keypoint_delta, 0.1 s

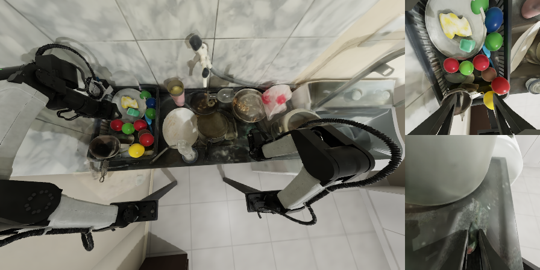R 420 673 104, 76 62 20, 23 3 -97, 19. L -375 456 215, 1 99 15, 99 0 -11, 63. Camera 666, 3 96 27, 100 -3 0

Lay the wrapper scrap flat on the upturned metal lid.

R499500500499504495497504506 L500500500505500500496500501
